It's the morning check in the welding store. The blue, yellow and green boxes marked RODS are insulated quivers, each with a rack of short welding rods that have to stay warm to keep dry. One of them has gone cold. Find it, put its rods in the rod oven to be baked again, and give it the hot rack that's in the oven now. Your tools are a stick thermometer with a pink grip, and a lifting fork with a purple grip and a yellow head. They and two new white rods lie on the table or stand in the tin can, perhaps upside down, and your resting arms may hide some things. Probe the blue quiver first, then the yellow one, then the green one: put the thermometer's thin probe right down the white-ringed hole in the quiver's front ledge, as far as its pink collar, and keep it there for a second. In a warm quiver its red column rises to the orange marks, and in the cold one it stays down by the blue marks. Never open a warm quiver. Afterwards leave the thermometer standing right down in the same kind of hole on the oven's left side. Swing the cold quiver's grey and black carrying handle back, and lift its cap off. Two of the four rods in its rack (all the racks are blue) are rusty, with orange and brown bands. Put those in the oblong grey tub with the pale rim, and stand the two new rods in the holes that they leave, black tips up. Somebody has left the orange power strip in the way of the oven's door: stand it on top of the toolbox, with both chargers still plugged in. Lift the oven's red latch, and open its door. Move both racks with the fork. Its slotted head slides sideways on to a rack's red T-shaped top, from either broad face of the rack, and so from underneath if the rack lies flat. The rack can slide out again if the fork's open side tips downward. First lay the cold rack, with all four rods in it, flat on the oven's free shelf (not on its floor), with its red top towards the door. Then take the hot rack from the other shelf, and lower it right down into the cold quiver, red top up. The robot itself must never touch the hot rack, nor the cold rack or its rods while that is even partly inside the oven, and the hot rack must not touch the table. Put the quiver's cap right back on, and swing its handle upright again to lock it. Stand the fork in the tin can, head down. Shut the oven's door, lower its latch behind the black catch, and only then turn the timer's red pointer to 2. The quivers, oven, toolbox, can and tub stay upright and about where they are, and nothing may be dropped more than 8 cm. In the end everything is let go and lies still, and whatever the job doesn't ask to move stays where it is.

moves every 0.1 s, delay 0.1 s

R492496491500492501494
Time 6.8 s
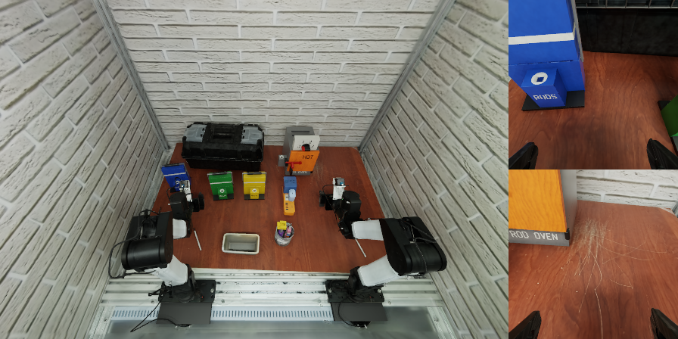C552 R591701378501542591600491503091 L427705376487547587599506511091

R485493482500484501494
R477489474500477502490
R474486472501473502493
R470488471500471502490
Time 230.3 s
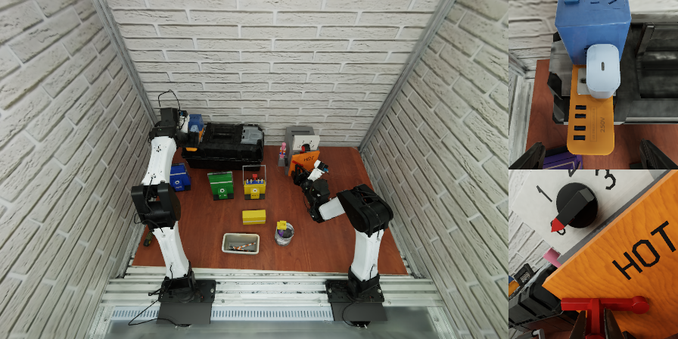C552 R553684402471498596572566522014 L428660420504574568600501493079

R514494477502472498500
R515501483500472498500
R517508488498473498500
R519505484499473498500
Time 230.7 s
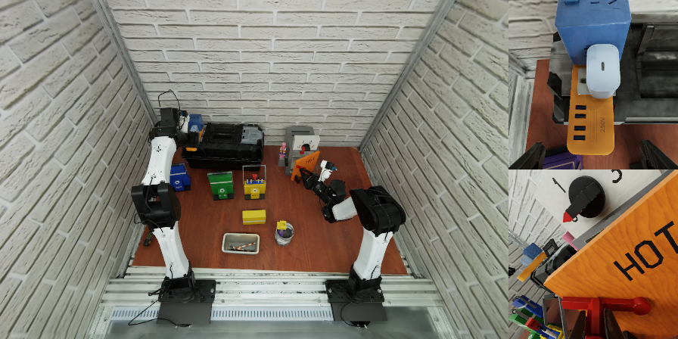C552 R557684396444499583562566543015 L428660420504574568600501493079

R521501480499475498500
R516500485499483498500
R510501491499491499500
R504500496500497499500
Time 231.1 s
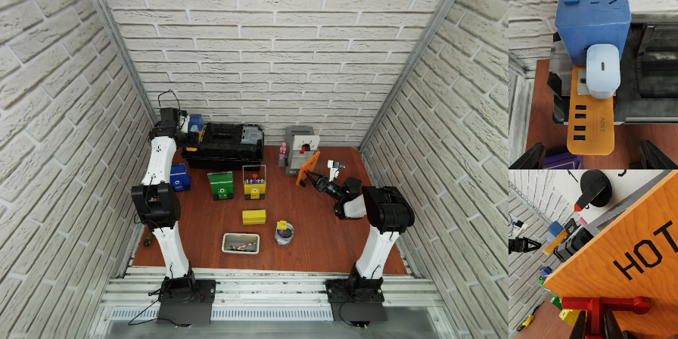C552 R563684391426499567550566556014 L428660420504574568600501493079

R502500498
R502500499
R502500499500500499531
R502500499500500499531
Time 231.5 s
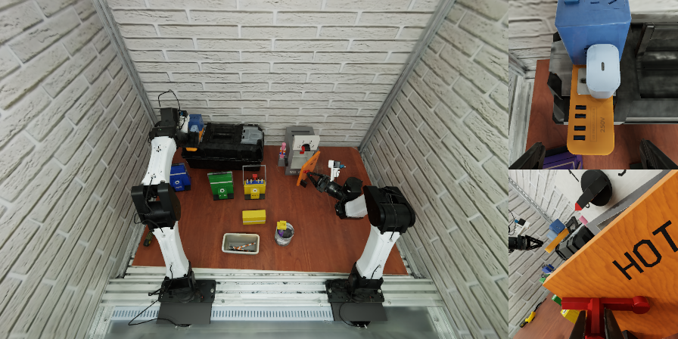C552 R563685391425500566549566556020 L428660420504574568600501493079

R502499499501500499518
R501498500
R501497500
R501497500
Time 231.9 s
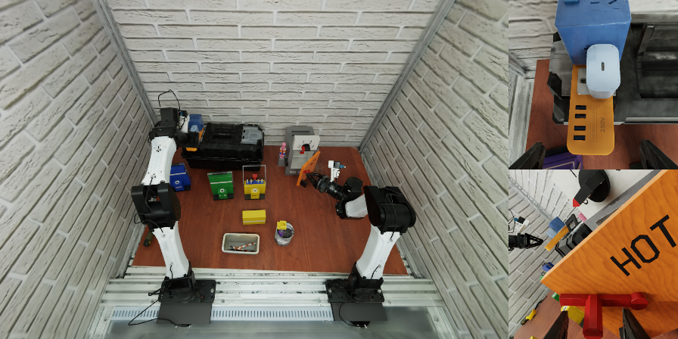C552 R563685391424501566549567556044 L428660420504574568600501493079

R507497495
R512498490
R514498486
R509496488
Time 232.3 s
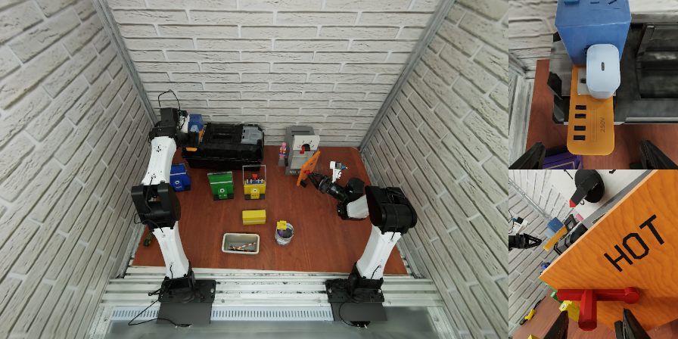C552 R566686390425501567550567555044 L428660420504574568600501493079

R505493489
R504493490
R505495490
R506495490
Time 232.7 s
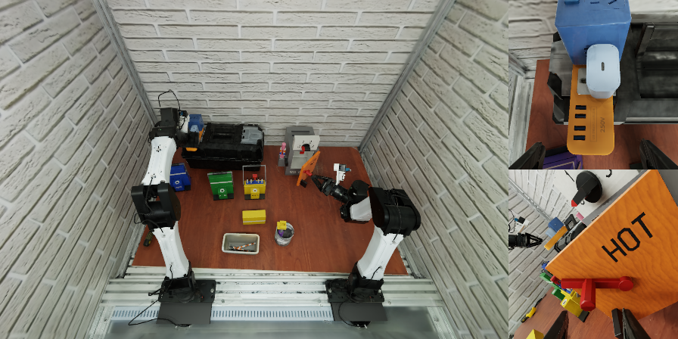C552 R569686387425501567550567555044 L428660420504574568600501493079

R505496490
R505495490
R504495491
R502495493
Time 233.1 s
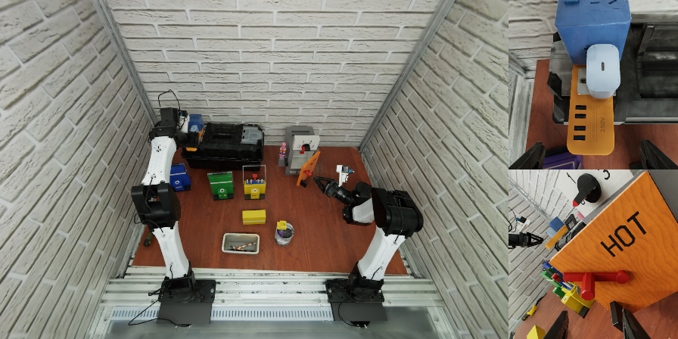C552 R571686385425501567550566555044 L428660420504574568600501493079

R500496495
R498496496
R498496497
R499496497
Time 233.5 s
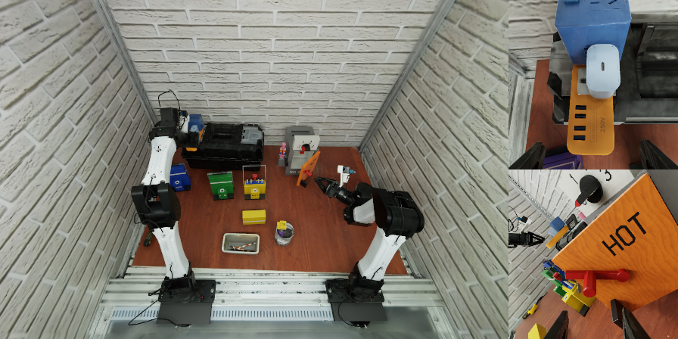C552 R572685384425500566550566556044 L428660420504574568600501493079

R499497497
R499497497
R499498498
hold
hold
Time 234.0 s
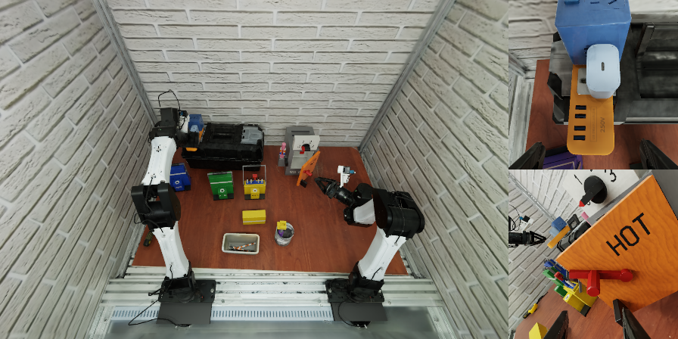C552 R571685384425500566550565557044 L428660420504574568600501493079

hold
hold
hold
R499494496497506495493
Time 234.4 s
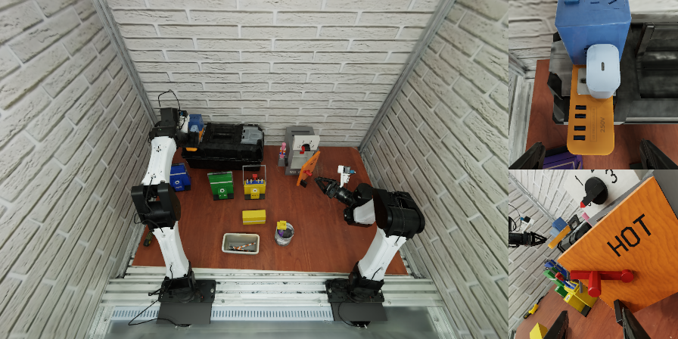C552 R571684384425499566550566557044 L428660420504574568600501493079

R498488492495511490493
R499482491495516485488
R498487494493519482492
R497502500487521482489
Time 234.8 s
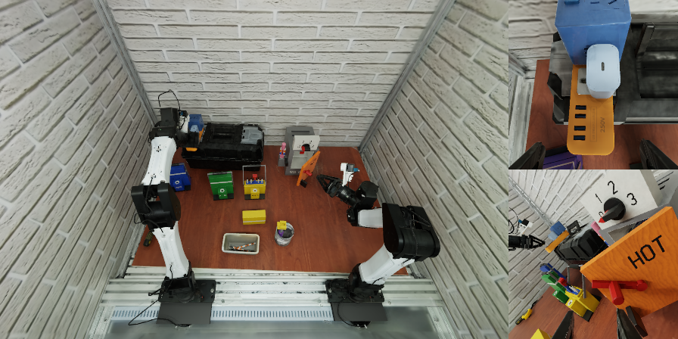C552 R570671380432503573562557554031 L428660420504574568600501493079

R497511504483523482493
R495512512482524481491
R494504519484524480494
R492497525486525479492
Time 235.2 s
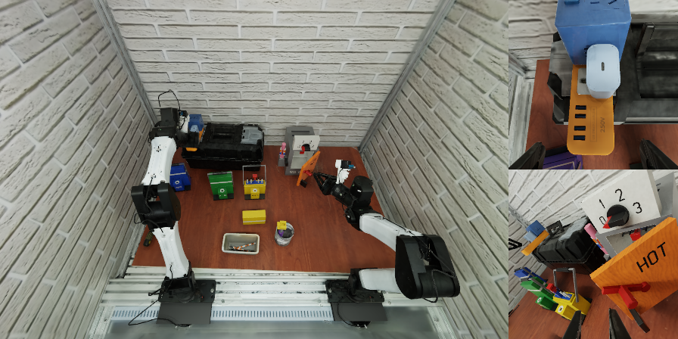C552 R565669380445518582576552539021 L428660420504574568600501493079

R492495527487525478495
R492498528487526477493
R494503530487526477500
R497513529486526476500
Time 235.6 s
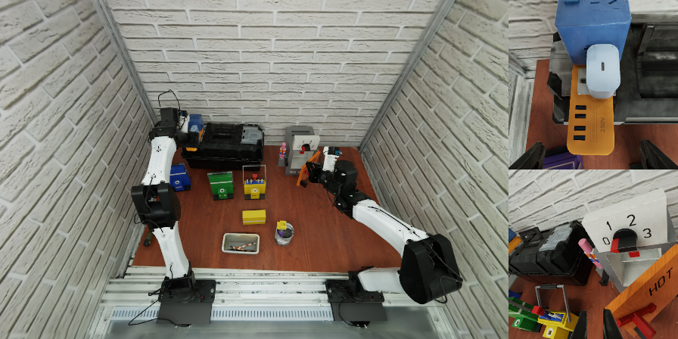C552 R557661387465531588589540521011 L428660420504574568600501493079

R500517527487526476500
R506516518490520481500
R507516515492518483500
R507515513493517484500
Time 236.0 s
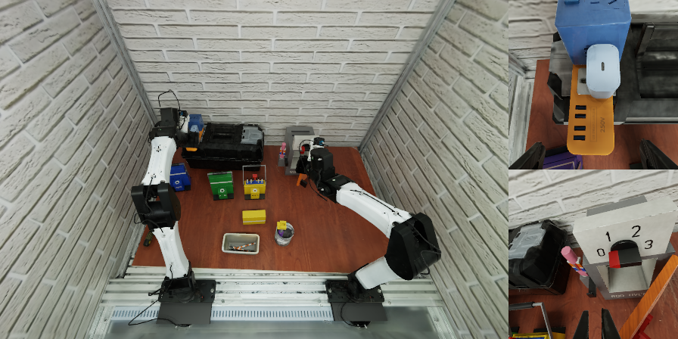C552 R553662395489543589597525501010 L428660420504574568600501493079

R501512516494515485500
R500510511495511488500
R503510508495511490491
R503508507496510491491
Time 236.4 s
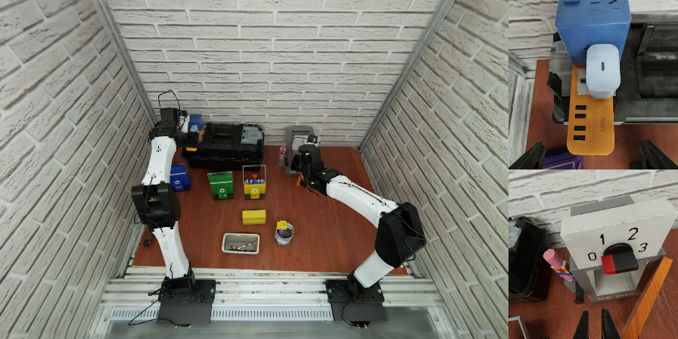C552 R552664399504547588599513489006 L428660420504574568600501493079

R500507509496509491500
R498509509496509491500
R499510509496509491500
R499510508496509491500
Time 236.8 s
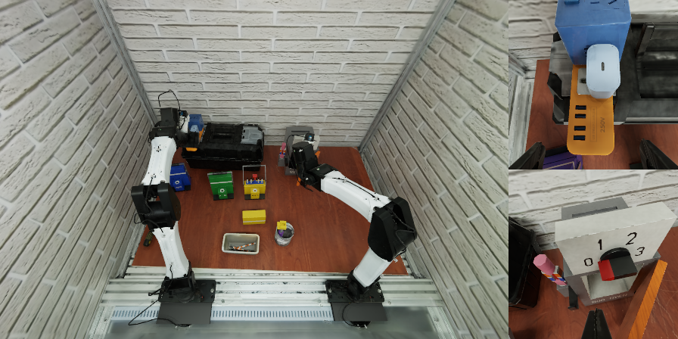C552 R552665402513548587598507482000 L428660420504574568600501493079

R500509505496507493500
R501507502497505494500
R501506501498504495500
R501505501498503496500
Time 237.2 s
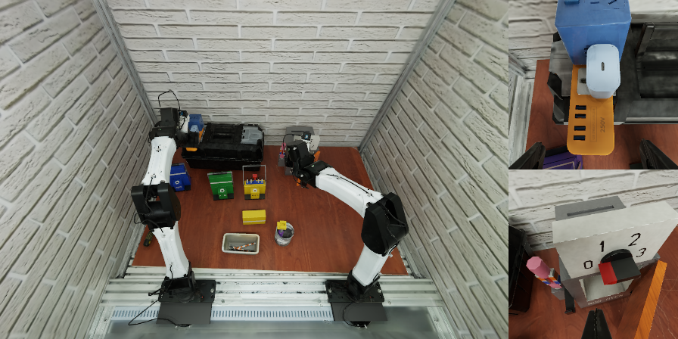C552 R552666403519549585597502477000 L428660420504574568600501493079

R499505501498502497500
R499505502499502497500
R499504501499502497500
R499504501
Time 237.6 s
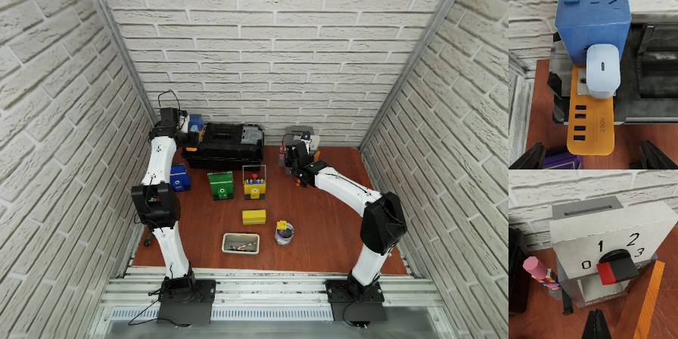C552 R552667403521550584597500476000 L428660420504574568600501493079

hold
hold
hold
hold
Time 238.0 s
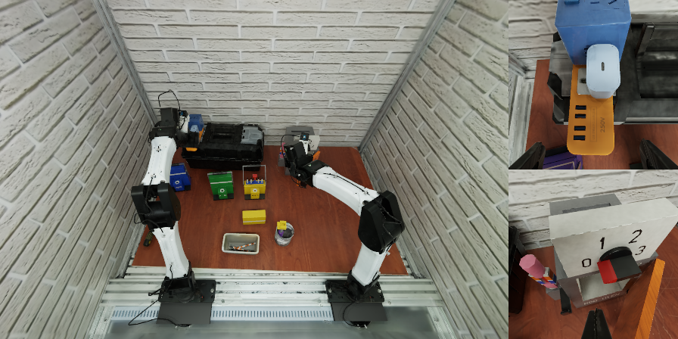C552 R552667403523550584597498475000 L428660420504574568600501493079

hold
R500509500
R500519500
R500528500
R500536500
R503530498
